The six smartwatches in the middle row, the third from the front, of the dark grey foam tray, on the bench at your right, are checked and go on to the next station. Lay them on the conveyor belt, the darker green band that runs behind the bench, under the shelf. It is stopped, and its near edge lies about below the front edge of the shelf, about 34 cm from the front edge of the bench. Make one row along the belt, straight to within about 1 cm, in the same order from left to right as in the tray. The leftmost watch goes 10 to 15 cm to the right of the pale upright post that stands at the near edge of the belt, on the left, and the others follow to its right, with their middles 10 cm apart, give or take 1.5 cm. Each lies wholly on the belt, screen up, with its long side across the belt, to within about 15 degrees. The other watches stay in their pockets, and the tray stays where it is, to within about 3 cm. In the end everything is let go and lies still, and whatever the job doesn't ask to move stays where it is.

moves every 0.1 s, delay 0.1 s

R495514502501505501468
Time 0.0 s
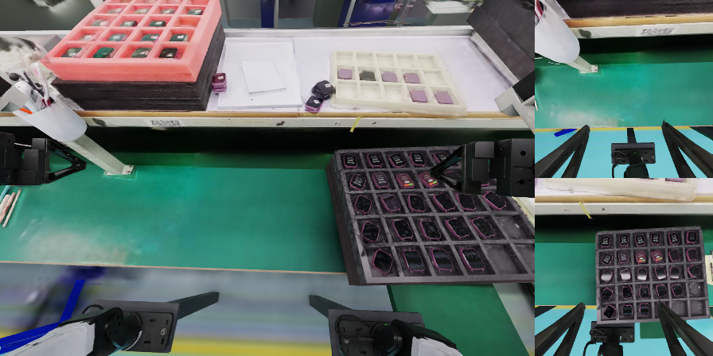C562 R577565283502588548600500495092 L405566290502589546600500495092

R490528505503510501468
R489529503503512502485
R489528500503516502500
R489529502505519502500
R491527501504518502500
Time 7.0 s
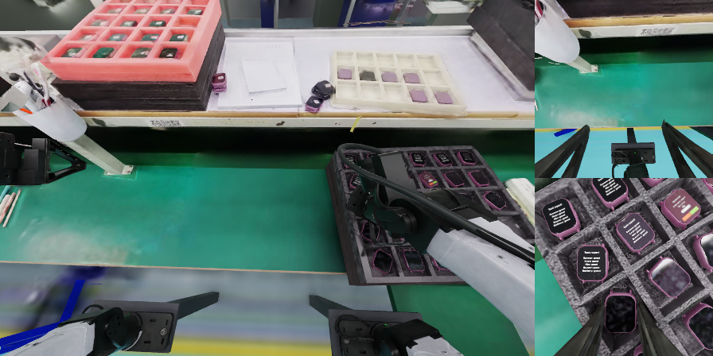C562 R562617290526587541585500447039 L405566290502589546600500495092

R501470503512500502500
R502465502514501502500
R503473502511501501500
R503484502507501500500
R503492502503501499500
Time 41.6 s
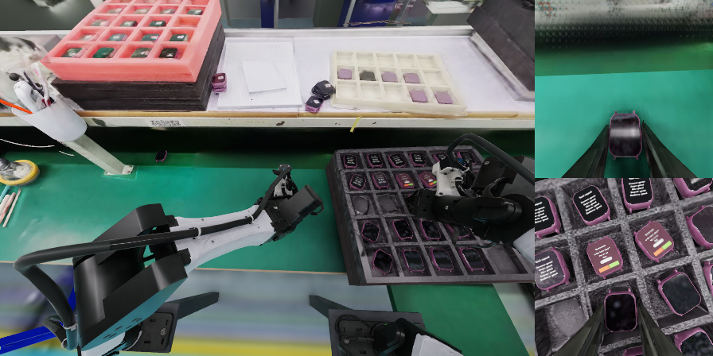C562 R597618290514588546596500472039 L507640312502566575600502495039

R500500500500500500506 L500500500500500500492
L500500500500500500495
L500500500500500500506
hold
R500495500501500499500 L500497501
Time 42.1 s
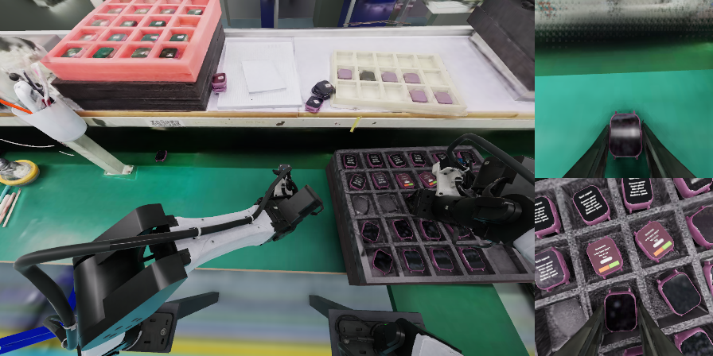C562 R597618290514588546596500472039 L507640312502566575600502495039

R501491501503500499500 L501494501501500499500
R501485501505500498500 L502490501501500498500
R501478501507500497500 L503486501502500497500
R500468501510500495500 L504479502503500496500
R500461501513500494500 L505471503503500494500
R500469501510500495500 L504472503503500495500
R500481501507500497500 L504472503503500495500
R500491501503500498500 L504473503504500495500
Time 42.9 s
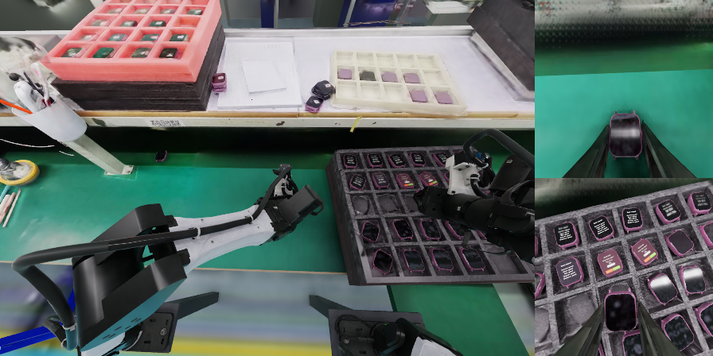C562 R597609290518582555596498472039 L508640312503566575600501495039

R500493501 L503473504504499495500
R501492501503500499500 L502473504504499496500
R501492500503500499500 L502477503504499496500
R500493501 L501486502502499498500
R500494501 L499495501
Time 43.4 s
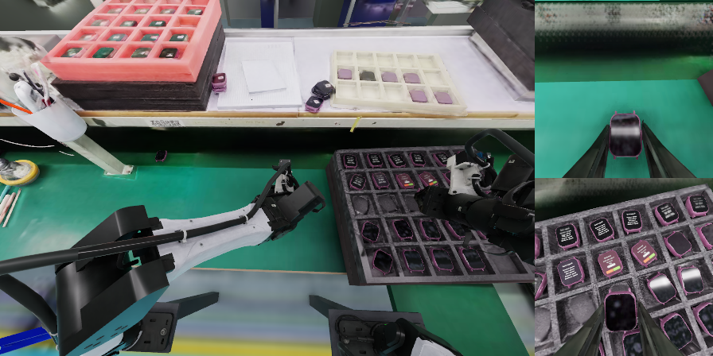C562 R597608290518581555596497472039 L509633312506564577600497495039

R500497501 L498500501
hold
hold
R486494504 L485500504
R473489506499499500500 L471500507
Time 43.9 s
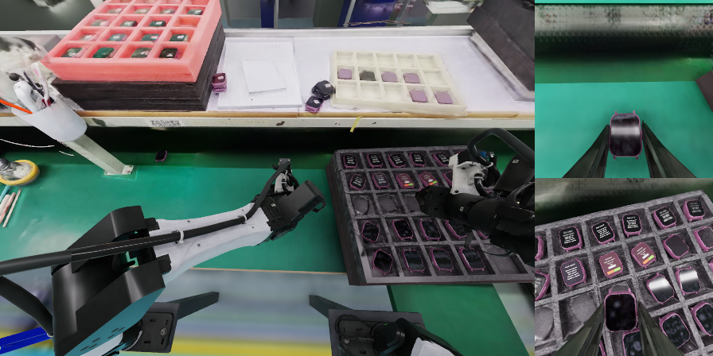C562 R596607290518580557596497473039 L509633312506564577600497495039

R465485508498499501500 L459502508
R464484510 L453504509498500503500
R467481514501503499500 L455508507497502504500
R467483513501504500500 L458510504497503504500
R467485513500505500500 L459510504496504503500
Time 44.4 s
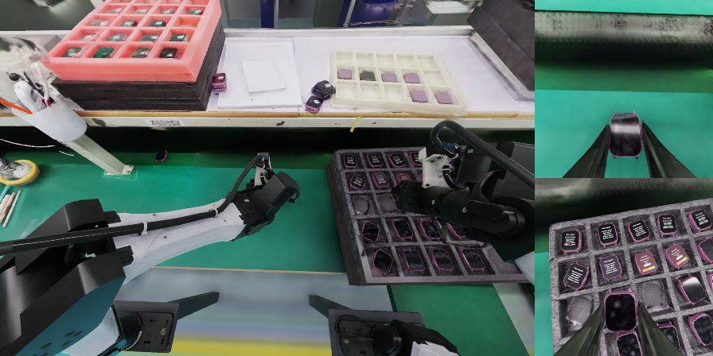C562 R579605293512583555598498482039 L494631317503561579600496499039

R466488514500505500500 L458510504496504503500
R467493514499505500500 L459509504496504503500
R467496514499506500500 L459510503496504503500
R466497514499506500500 L460511503496505502500
R466496515499505499500 L461511502496505502500
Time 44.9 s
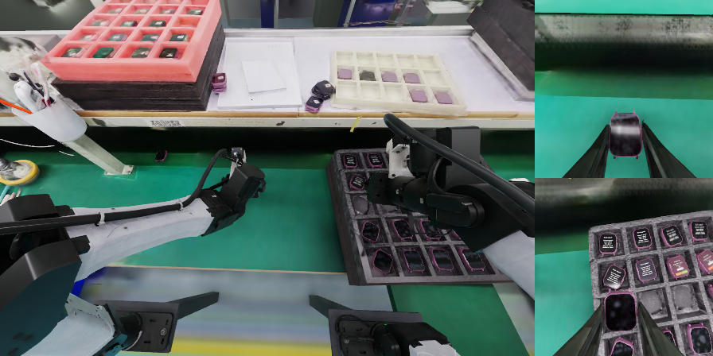C562 R562603297509584554599499485039 L476630321502562579600498500039

R466499515499505499500 L460511502495505502500
R465501515500505499500 L461511502496505502500
R465503514500505500500 L463510502496505502500
R466507514500505500500 L463511501496506502500
R466510515500504500500 L463511501496506502500
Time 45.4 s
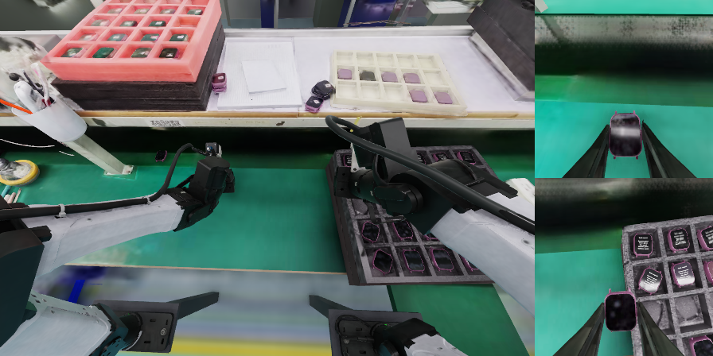C562 R546605301507586551599499488039 L458631326500562578600499501039

R466512515500504499500 L464510502496506501500
R466515516500504499500 L464510502496506501500
R467518516501503500500 L465510502496506501500
R468519516501503500500 L466510501496507501500
R468522514500503499500 L468512503496507500500
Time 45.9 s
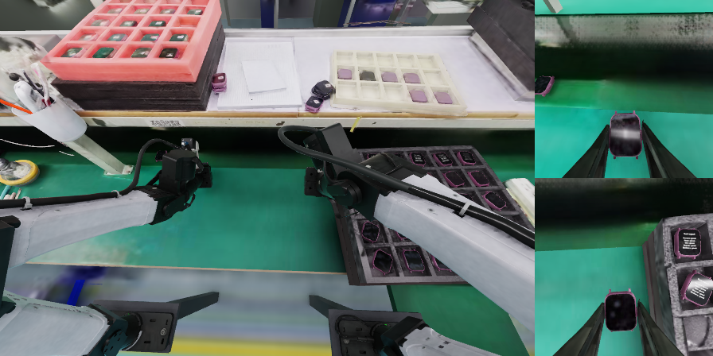C562 R531613305505587549600500490039 L440631330498563577600501502039

R467522514501503499500 L469512506497507500500
R468523514501504499500 L470513507497507500500
R470525513502504499500 L475519513497507499500
R470526514502505499500 L480523520496507499500
R473525512502505498500 L486526524496507499500
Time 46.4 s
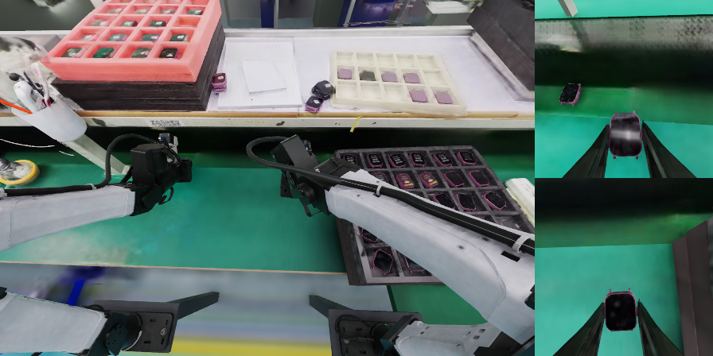C562 R517624308504588547600500492039 L424631335496563578600502503039

R481517510502505498500 L494520519497507499500
R487516509503504498500 L499518517498507498500
R490514510504504499500 L503518518498506498500
R491517508503504498500 L502519518498505498500
R493518504501504497500 L502519515498504498500
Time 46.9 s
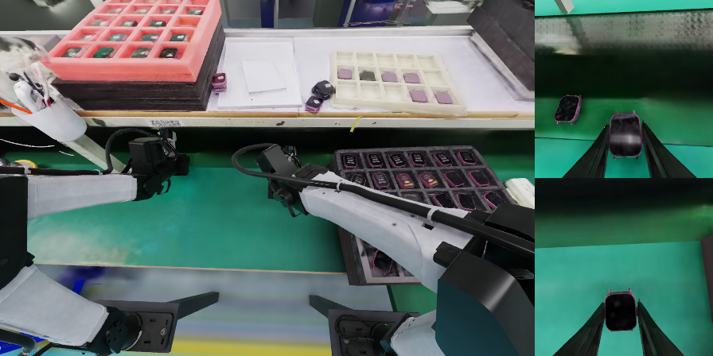C562 R510632310503588548600501491039 L419635343498564577600502500039

R494517503501503497500 L502518512498504498500
R495514504501503498500 L502517511498504498500
R496512504502503498500 L502517510498504498500
R496513503501503497500 L502517509498504498500
R496514502501503497500 L502517508498504498500
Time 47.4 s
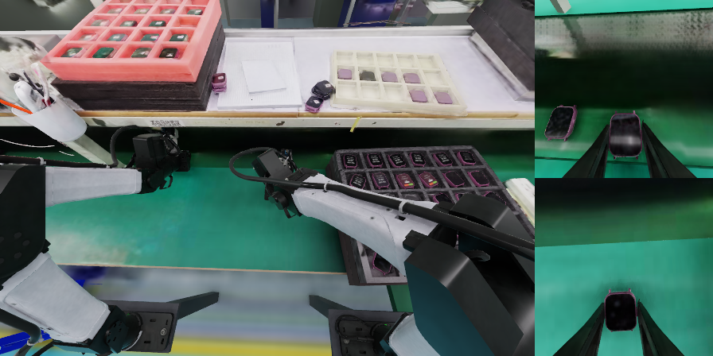C562 R508636311503587549600502490039 L419637348499564577600502500039

R497514502500503497500 L502517507498503498500
R498510503501503497500 L503516505497503498500
R499508503501503497500 L503515503497503498500
R499505503502503497500 L503515501498503498500
R499505503502503497500 L503516500497503498500
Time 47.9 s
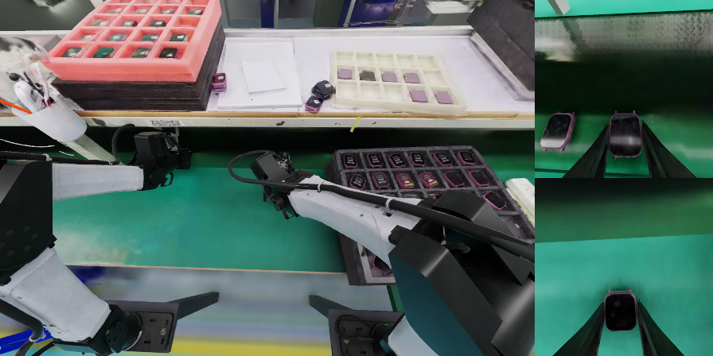C562 R507638311504588548600501490039 L419637351499563577600502500039

R499505503502503497500 L503517499497503498500
R499505503501503497500 L503517499497503498500
R499503503501502498500 L502514499497503499500
R499500504 L502506500
R500498503 L502502501
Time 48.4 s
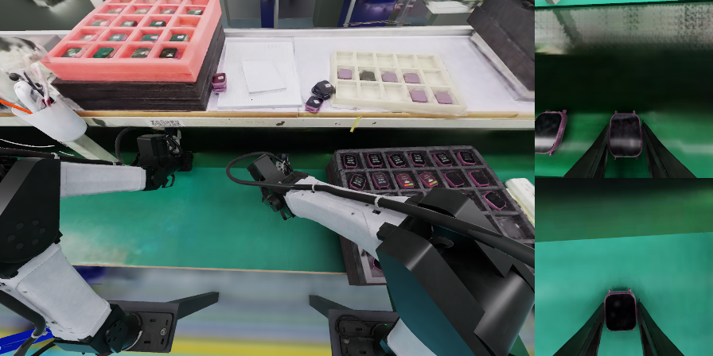C562 R507640311507587548599499488039 L419641350501566576600501497039

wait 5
L500502499
hold
L500502499
hold
R500500499500500500521 L500501499500500500522
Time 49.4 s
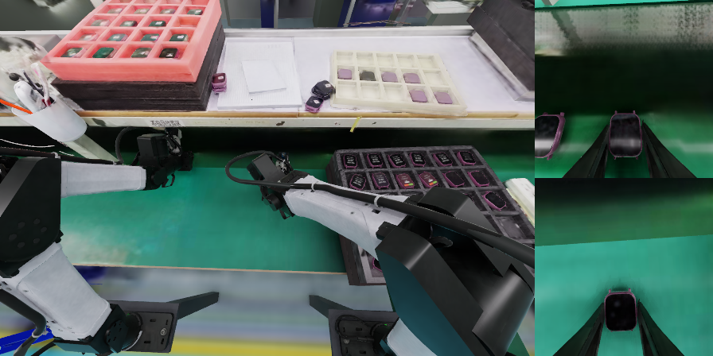C562 R507639312507587549599499488039 L419641351502565576600501497039

R500500499500500500521 L500501499500500500522
R500500499500500500513 L499502499500500500513
L499501498
L499501498
L499501498
R498492501502500502500 L499495494501499500500
R497484503503500503500 L499489490502499500500
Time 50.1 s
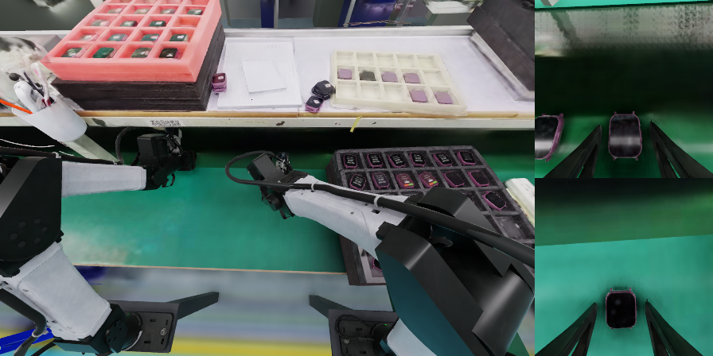C562 R507639312507587549599499488060 L420641351503565576600501496060

R496470505506500505500 L498484478503499500500
R494455507509500508500 L498480467503499500500
R494451507510500509500 L498478472504500500500
R508453504508500507500 L501475476505500500500
R522462499505500504500 L503475477505499500500
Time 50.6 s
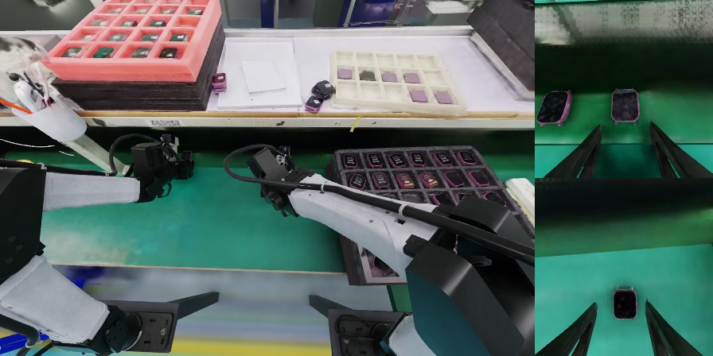C562 R506631313503584554599504488060 L419640341502565576600501496060

R533467495502499502500 L505477474504499500500
R542472493 L509477475505499499500
R544474492500496499500 L513478475505499499500
R542475491500494499500 L515479475504499499500
R540476490500492499500 L517479477504498499500
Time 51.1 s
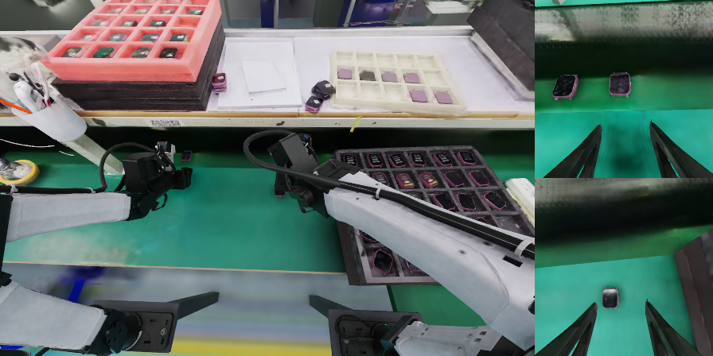C562 R518618312502582557599507487060 L421637331504564576600500495060

R540476490500491499500 L520480479504498499500
R539478489499490498500 L521482480503497499500
R539480489499489498500 L522485483502496499500
R539482489500488498500 L523485486503496499500
R539485488500488498500 L523486488503496498500
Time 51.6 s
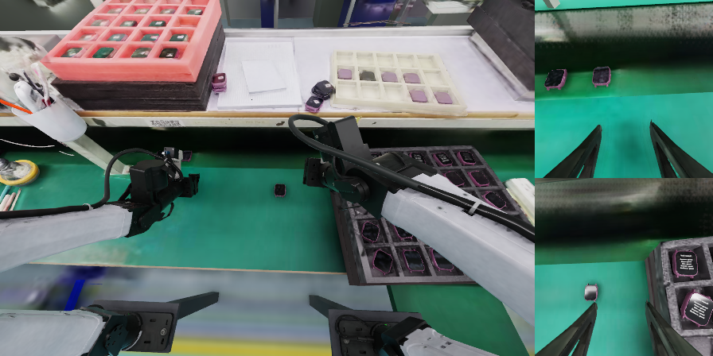C562 R534608311499582558600506493060 L431633323506564577600500493060

R539488487499488498500 L523487490503495498500
R539491487499487498500 L524487492503495498500
R538493487500487499500 L525486495503495498500
R538496486500486499500 L525483498504495498500
R538498485500486499500 L527480503505495498500
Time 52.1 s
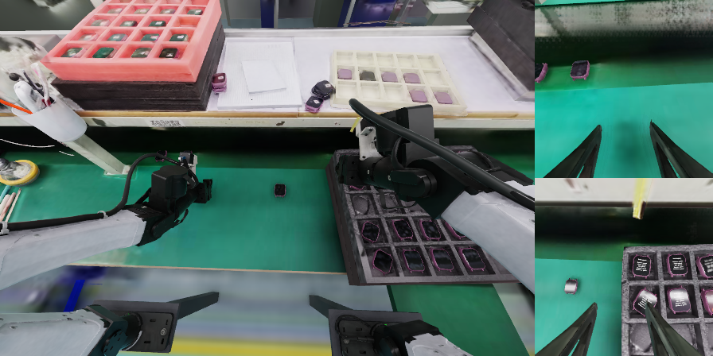C562 R552602309498582557600503500060 L442634318506565575600500492060

R536500486500486499500 L528479505506495497500
R535501486500486499500 L528482504505495497500
R535501486501485499500 L527486502503495498500
R535500487502485499500 L528487502503495498500
R534499488502485499500 L529485503504495497500
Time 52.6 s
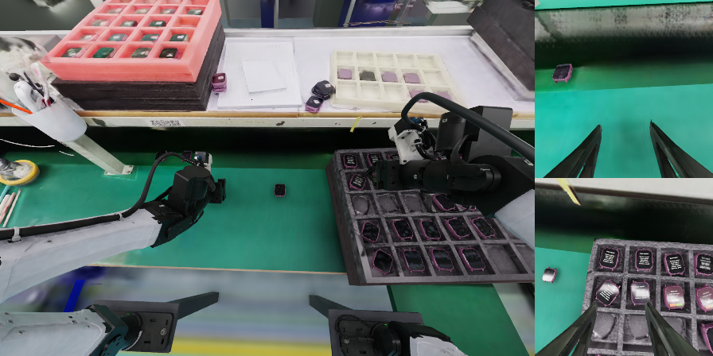C562 R571602305495583556600500508060 L454631318507564576600499492060

R533499490503485499500 L529485503504495497500
R534497493503485499500 L528486502504495497500
R535495496504485499500 L529486502504495497500
R536493498505485499500 L529486502504495498500
R536493498506486499500 L529485502504495498500
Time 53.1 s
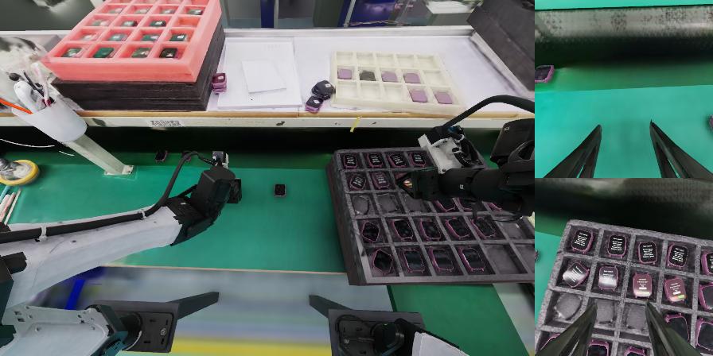C562 R588603300491584553598499518060 L467630317507564576600498492060

R536493498506486499500 L529485502504495497500
R537494497506486499500 L529485501504495497500
R537493498506486499500 L530485501504496497500
R538493498506486498500 L530485501504496497500
R539493499506486498500 L530485501504496497500
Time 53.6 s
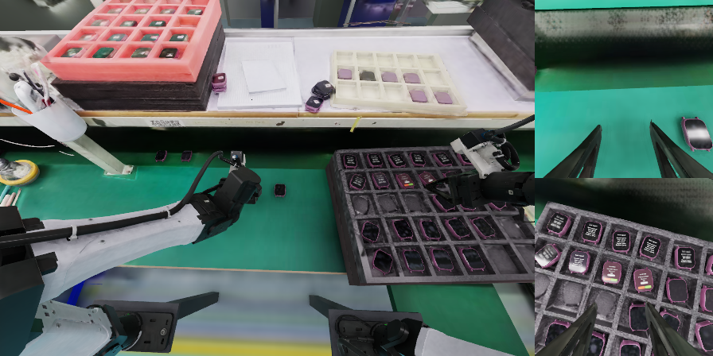C562 R607603297485585551596499529060 L480629316507565576600498493060

R539493498507487498500 L530485500505496497500
R540494498507487498500 L531485500505496497500
R540494497507487498500 L531486500504496497500
R541495498507488497500 L530486500504496497500
R541496498507488497500 L530486500504496496500
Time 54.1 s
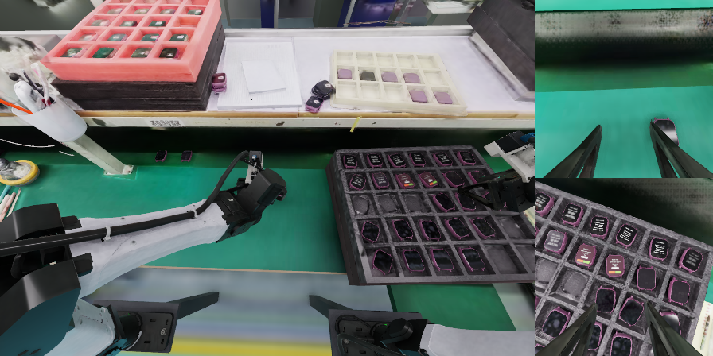C562 R623603295481585550593498538060 L491628315507564576600497493060

R541497497507489498500 L531487499504496497500
R542497497507489498500 L531488499504496497500
R537503497507491498500 L528492498504496497500
R531507498507493498500 L523495498504496497500
R523508498506494499500 L518496498504496497500
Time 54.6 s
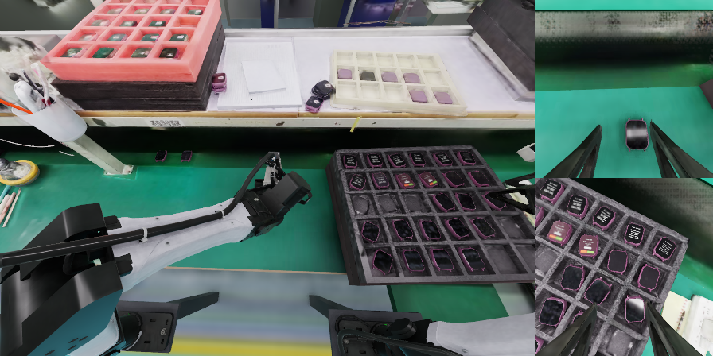C562 R640604293479584549588495546060 L503628314507564577600496493060

R518507499506495500500 L514496499504496498500
R516505499506496501500 L512494499504497498500
R512503499505498501500 L511493500504497498500
R508504499505498502500 L508494500503497499500
R504505499504499503500 L505495500503497499500
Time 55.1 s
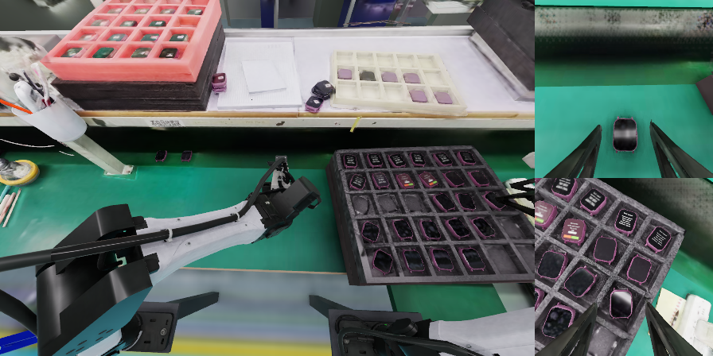C562 R647608293478584549586493550060 L507631313507564577600496494060

R503506500504499503500 L503497499502498500500
R502507500503500504500 L503498499502498500500
R502508500503500504500 L502499499502498501500
R502505500503500504500 L503497499502498500500
R502502499504500503500 L503494499503498500500
